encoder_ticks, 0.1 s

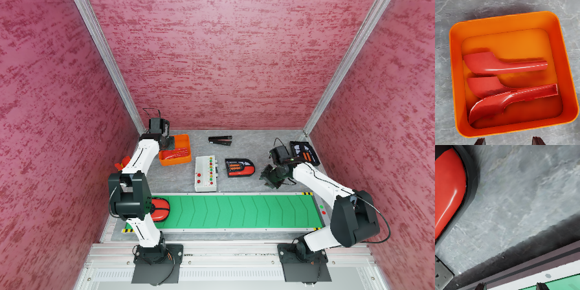R joints 18 87 60 -46 -12 61, 298 -173 107, 21 29 -93, -62 -70 -36, 34. L joints 1 103 86 -37 -2 -1, 475 317 178, 59 3 -81, 5 -100 0, 33. Camera -120 67 892, 64 -1 -77, -1 -100 1
2249,3034,2732,1526,1906,2743,34,2060,3219,3032,1624,2030,2033,33

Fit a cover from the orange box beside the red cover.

2191,2881,2573,1707,1820,2488,34,2060,3223,3039,1614,2040,2045,33
